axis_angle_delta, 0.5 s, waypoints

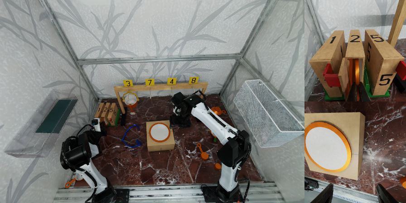R 321 -82 181, -3 23 -97, 6 -97 -23, 63. L 429 425 82, 98 -9 -17, -9 -100 0, 5. Camera -54 50 869, 65 1 -76, -2 -100 -3

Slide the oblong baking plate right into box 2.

right position: 0.0 0.0 0.0; gripper: 6.4
left position: 1.6 -0.2 0.3; rotation: 0.51 -0.78 -0.35 0.8; gripper: 0.0
